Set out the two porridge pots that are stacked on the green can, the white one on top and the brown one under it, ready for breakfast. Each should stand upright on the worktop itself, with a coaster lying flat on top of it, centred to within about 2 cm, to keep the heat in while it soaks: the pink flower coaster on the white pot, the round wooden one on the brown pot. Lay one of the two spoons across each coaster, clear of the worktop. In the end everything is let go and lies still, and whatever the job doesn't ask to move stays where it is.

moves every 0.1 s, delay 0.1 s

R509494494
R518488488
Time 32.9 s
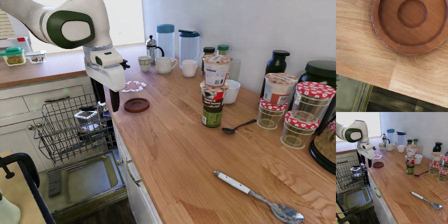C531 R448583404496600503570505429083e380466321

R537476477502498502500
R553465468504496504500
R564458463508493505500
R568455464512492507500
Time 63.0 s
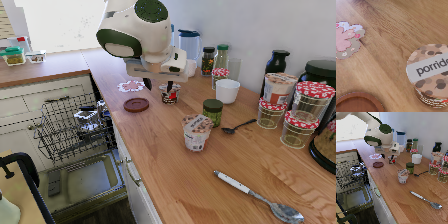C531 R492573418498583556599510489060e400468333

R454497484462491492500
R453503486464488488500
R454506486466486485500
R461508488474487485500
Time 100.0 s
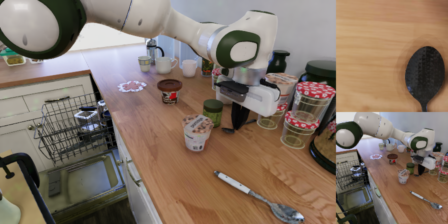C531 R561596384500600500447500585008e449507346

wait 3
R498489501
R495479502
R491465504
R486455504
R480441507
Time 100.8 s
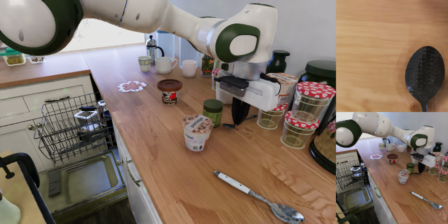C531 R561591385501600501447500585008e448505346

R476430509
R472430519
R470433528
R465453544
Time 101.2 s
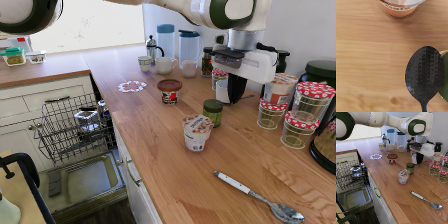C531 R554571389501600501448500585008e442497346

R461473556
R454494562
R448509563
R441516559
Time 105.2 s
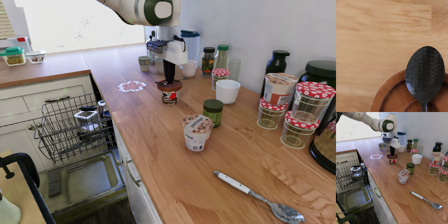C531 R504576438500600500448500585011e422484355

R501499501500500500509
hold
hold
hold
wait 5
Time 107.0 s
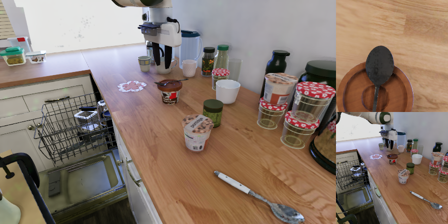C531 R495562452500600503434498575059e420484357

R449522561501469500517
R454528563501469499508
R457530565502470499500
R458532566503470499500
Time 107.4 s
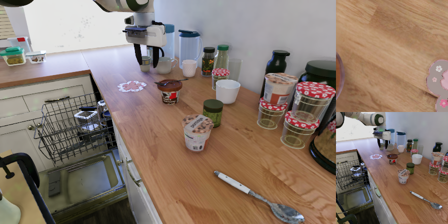C531 R477567470500600503415498552079e418487364

R457532568503470499500
R458533567503471498500
R459534567503472498500
R467533556503477498500
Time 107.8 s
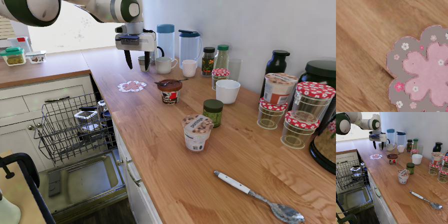C531 R464577488500600504404499527079e419497375

R475531546502481499500
R487520529502487499500
R495509517502491500500
R499501509501494500500
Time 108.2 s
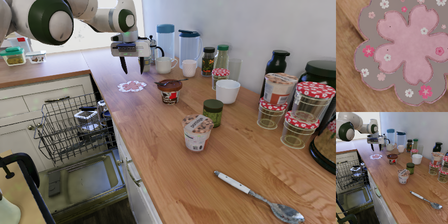C531 R456586500500600505401500512079e418506383

R498496505501495499500
R496496503501496499500
R495497502500496500500
R494498502500495500500
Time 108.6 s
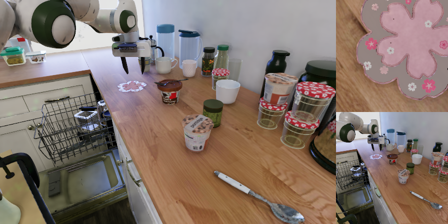C531 R457586502501600507401500511079e418508384

R494498502500495500500
R494499501500495500500
R494499501500496500500
R494499501500496500500
R494499501500496500500
R494499501500496500500
R494499501500496500500
R494499501500496500500
R495499501
R496500500
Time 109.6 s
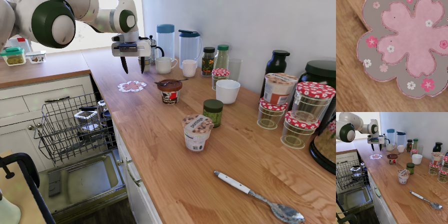C531 R456586502501600507400500509079e418508384

R497500500
R498500499
R498500499
R498500499
R498500499
R498500499
R498500499
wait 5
R500503499
R500506499
R500508499
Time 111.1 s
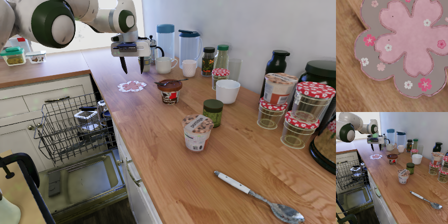C531 R456586502500600507400500507079e418508384

R501510499
R502511500
R503511500500502500500
R504511500
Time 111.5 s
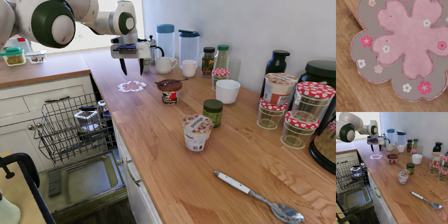C531 R455589502500600506400500507079e418508384

R504512501
R503513502
R503514503
R503513503
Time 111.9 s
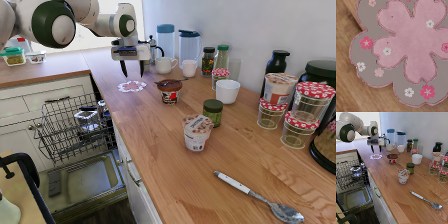C531 R455591501500600506400500507079e418508385

R503513503
R503513503
R503512502
R503512502
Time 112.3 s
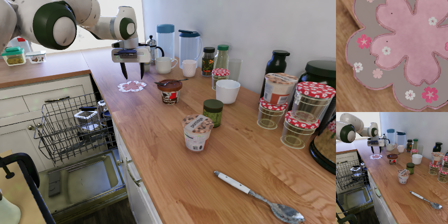C531 R455594501500600506400500507079e418509385

R503512502
R503513502
R503510503
R504508503
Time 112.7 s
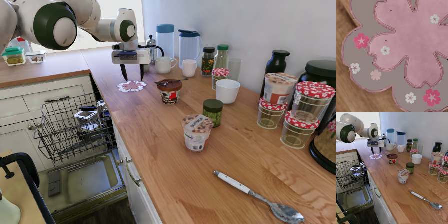C531 R455596501500600506400500507079e418509385

R500500500500500500500
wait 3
R500499495500501500500
R499498490501502500500
R498498481
R498498471
R496498463
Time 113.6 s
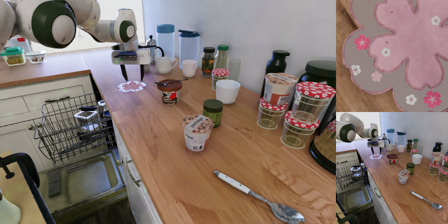C531 R455596500501600507400500506079e418507383

R495498457
R493499455
R492499455
R491500453499503502500
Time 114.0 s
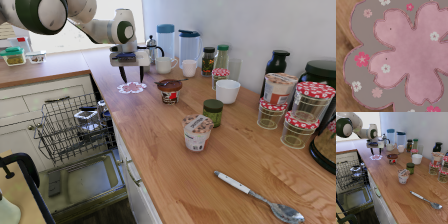C531 R455596491502600507400501506080e418499377

R491500453499503502500
R492501453499502502500
R492500454500502502500
R492500454500502503500
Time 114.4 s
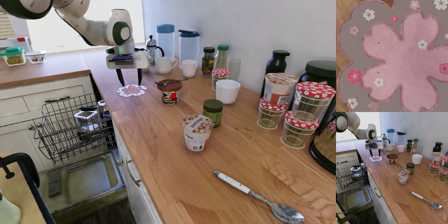C531 R454596481503600507400502507080e417491370

R492500454500502503500e494474467
R493500454500502503500e493476468
R493500455500502502500
R494500455
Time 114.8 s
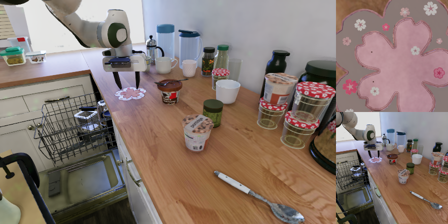C531 R453596470502600507400501507080e415484362

R493500455
R492500454
R492500454500502502500
R493500454500502502500
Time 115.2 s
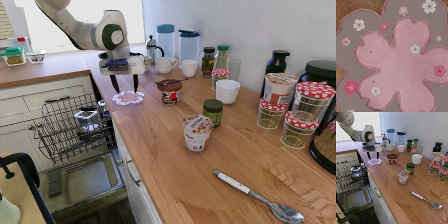C531 R452596460502600507400502507080e412479356

R493500454500502502500
R493500455500502502500
R493500455500502502500
R500500500500500500500
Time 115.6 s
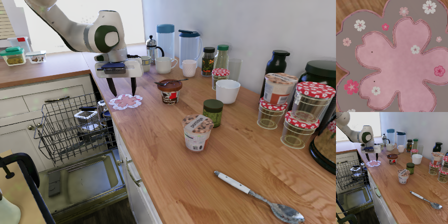C531 R451595451503600507400502506080e408475351

R500500500
R500500506
R502500506
R503500505
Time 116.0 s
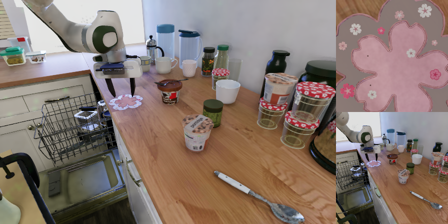C531 R450595450502600507400502505080e406474350

R504500504
R504500504
R505498505
R506495506
R506494507
R509494508499503500495
R511494510499504500495
R513494511498506501495
R515495513498507501495
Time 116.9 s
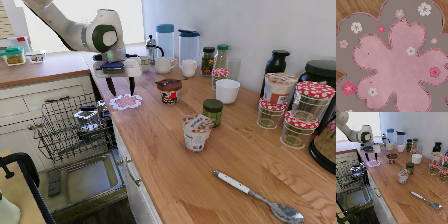C531 R451594450503600507400502506075e407475350

R516497514498508501495
R517499514498509501495
R517500514497509501495
R517500514497509501495
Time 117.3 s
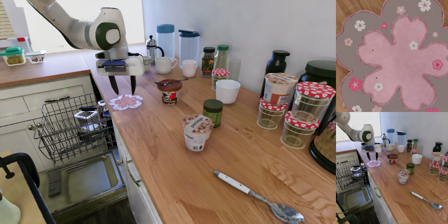C531 R453593452502600506401501511069e408475351

R516499514497508501495e519512510
R516499514497508500495e519512510
R515499514498508501495
R515500515498509501495
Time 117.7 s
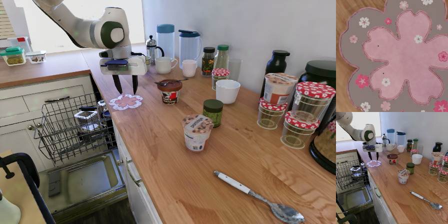C531 R455593453502600504401501516062e411477353

R515500514498509501495
R515500514498509501495
R515500514498508501495
R515500514497508501495
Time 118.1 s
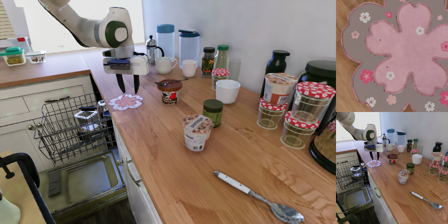C531 R458594455501600503403500522055e413479354

R516500514497508501495
R515500514497508501495
R514502514498507500495
R513505513498505500500
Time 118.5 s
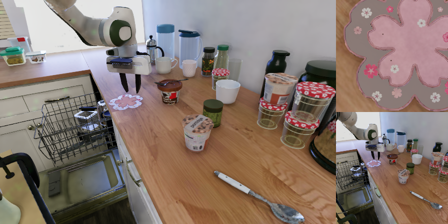C531 R460594457500600501404499527048e416481356

R511505511498504500500
R510506509498503500500
R509507508499503499500
R508508507499503499500
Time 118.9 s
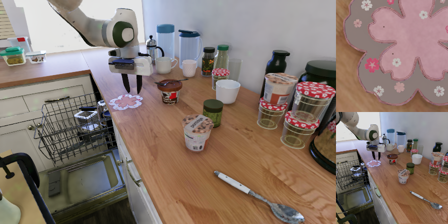C531 R461595458499600501404499528046e417482357

R508509507499503499500
R508508508499503499500
R508507508499503499500
R508507508500503499500
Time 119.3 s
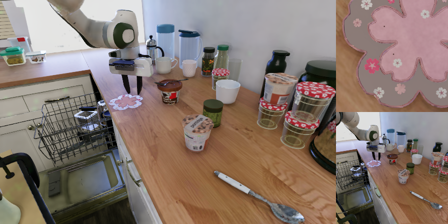C531 R461596458499600500404499528046e418483358

R508507508500503499500
R508507508500503499500
R508507508500503499500
R508507508500503499500
R508507508500503499500
R500500500500500500500
R500500500
hold
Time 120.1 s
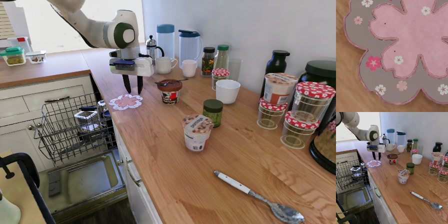C531 R462596458500600500404500530046e418483358

hold
R498499495500500500500
R497499491500501500500
R494499483
R492499475
R489499467
R487499460
R485499456
R482499455
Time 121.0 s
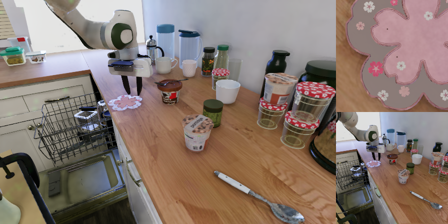C531 R461596454501600500405501530046e416481355

R481500455
R481500456
R482500460
R483500464
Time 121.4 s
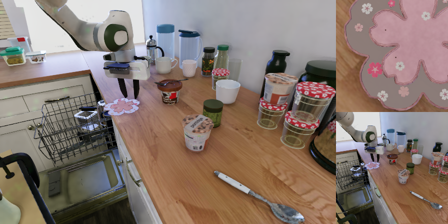C531 R459596446502600500405502531046e411477351

R485499472
R487499478
R489500484
R490500487
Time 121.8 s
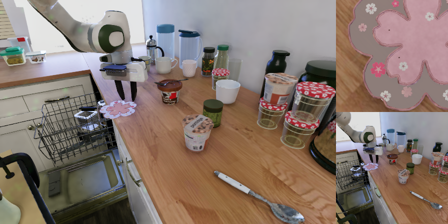C531 R457596441502600499405502530046e408474348

R491500488
R491500488
R491500488
R491500488
R492499489
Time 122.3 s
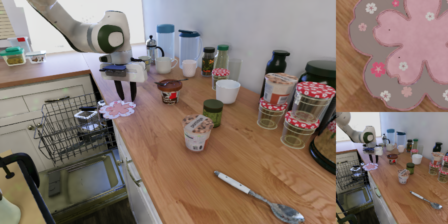C531 R457596440501600500405501530046e408474348

R493499491
R494499493
R495499495
R496499496
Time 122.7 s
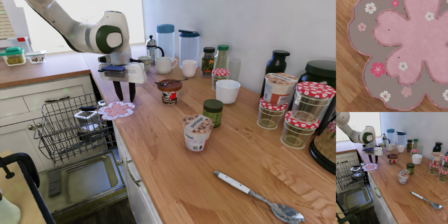C531 R456596439501600500405501530046e407474347

R496499496
R497499497
R497499497
R498499498
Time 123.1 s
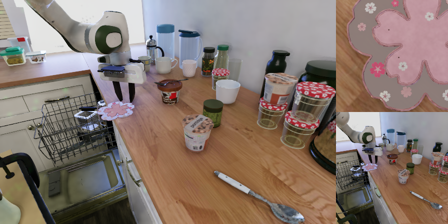C531 R456596438500600500405500530046e406473347

R498499498
R499491503
R501483507
R492476505498498501500
R485470503497497501500
R471465497490491499500
R461463491484485498500
R456466487479481490504
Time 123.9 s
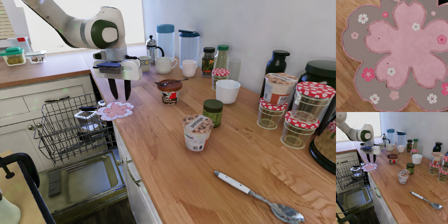C531 R449592437499600494403500525046e403472346

R459471485477479481500
R466478485479482471505
R470484484482485465500
R476490483488489460500
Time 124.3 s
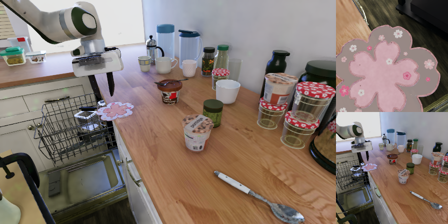C531 R435587432517595473402519502051e396470346

R480492482493490457500
R486494482499492455500
R489494484503492454500
R491496486508493453500
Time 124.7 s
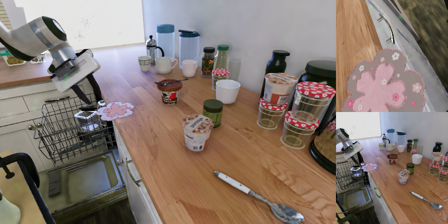C531 R426588426551579467414551489051e390470347

R492499490510492454500
R493505494513491455500
R493512498514490456500
R498518500516489458500
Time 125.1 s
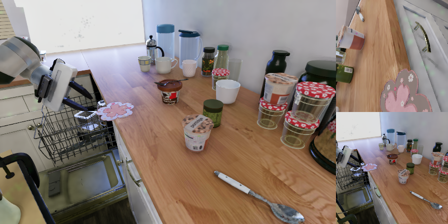C531 R423588416587543477454588487051e388472354

R502524501516488460500
R513524505513489469500
R522521507511490477500
R527512511508493486500
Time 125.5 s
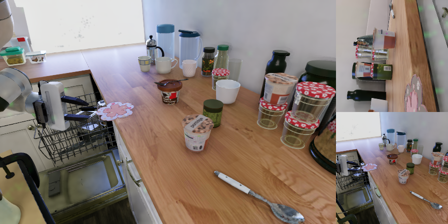C531 R423592412599512488488599493051e392482370

R528501514507496492500
R525493516506497495500
R523490516506497497500
R516490516506496497500
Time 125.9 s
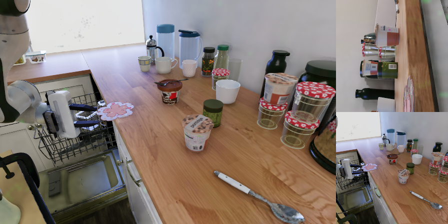C531 R432598410600502491498600495051e396489377

R511491515506496498500
R506492515505496498500
R503492515505496499500
R503492515505496499500
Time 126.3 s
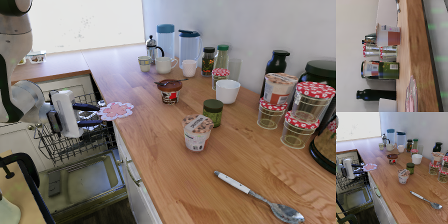C531 R434597410600501491499600495051e397489377

R503492515505496499500
R503492515505496499500
R503492515505496499500
R503493512505496499500
R502496508504498499500
R501498504
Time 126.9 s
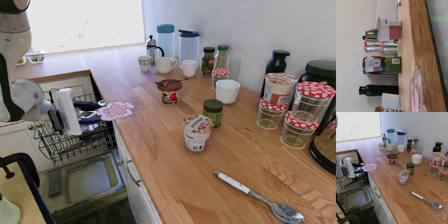C531 R435596413600500494499600498051e397488376

hold
R500502502
R499502502
R499502502
R499502502
R499502502
R499502502
R499502501
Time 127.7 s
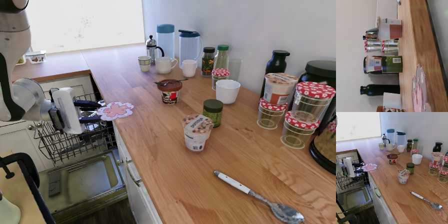C531 R435595414600500494500600500051e397487376

R499502501
R499502501
hold
hold
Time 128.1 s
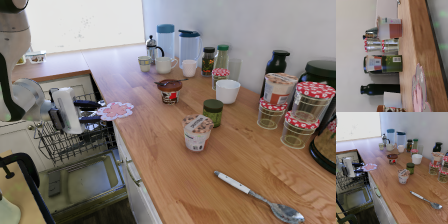C531 R435595414600500494500600500051e397487376

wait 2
R500502500499500500492
R500502500499500500492
R500502500499500500485
R500502500499500500485
R500502500499500500485
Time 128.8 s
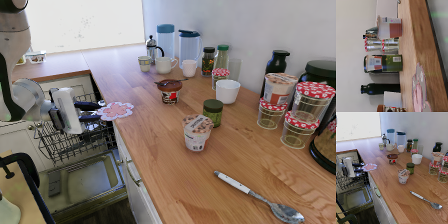C531 R435595414600500494500600500039e397487376

R500502500499500500485
R500502500499500500485
R500501500500500500487
R500500500500500500490
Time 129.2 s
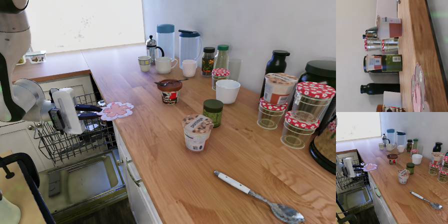C531 R435595414600500495500600500016e397488376

R500500500500500500493
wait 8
R498488499
R496477498
R498463494
R501450489499502500498
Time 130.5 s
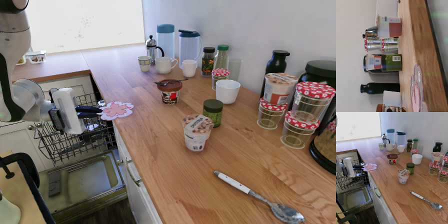C531 R435595415600500495500600500004e396487375

R520441474499507501498
R538438460499511502498
R555442449499514503498
R564447443499516503498
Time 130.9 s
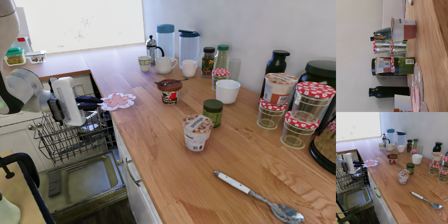C531 R441582412600500491500600500004e393478364

R568456440500517504498
R568462441500517504498
R568468445501516504498
R569472449501514504498
